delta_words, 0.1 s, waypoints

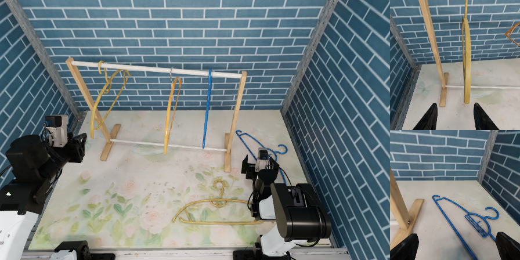R 272 758 494, 18 17 97, 98 -10 -17, 92. L -369 536 431, 7 30 95, 100 0 -7, 43. Camera 881, 1 76 65, 100 -1 0

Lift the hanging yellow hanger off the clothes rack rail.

L right 19 up 29 away 26 tipnear 4 tipleft 1 close 1
